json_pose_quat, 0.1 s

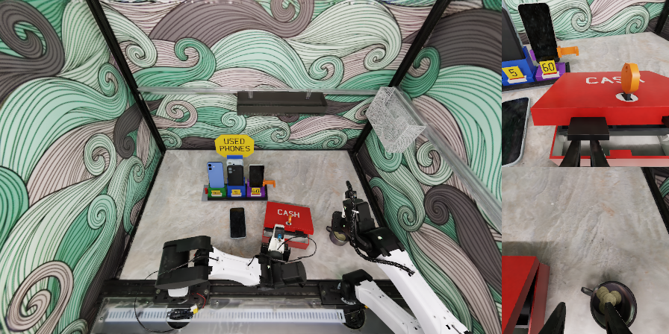R 231 -285 170, 66 -9 -74, -15 -99 -1, 36. L 178 -41 129, 94 -15 -32, -16 -99 -2, 11. Camera -120 60 894, 64 0 -77, 0 -100 1
{"right": {"position": [0.231, -0.285, 0.170], "rotation": [0.023, 0.931, -0.070, 0.358], "gripper": 0.036}, "left": {"position": [0.178, -0.041, 0.129], "rotation": [0.038, 0.809, -0.074, 0.582], "gripper": 0.011}}

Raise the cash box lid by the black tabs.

{"right": {"position": [0.232, -0.285, 0.170], "rotation": [0.023, 0.931, -0.071, 0.358], "gripper": 0.035}, "left": {"position": [0.194, -0.043, 0.150], "rotation": [0.023, 0.844, -0.106, 0.525], "gripper": 0.010}}
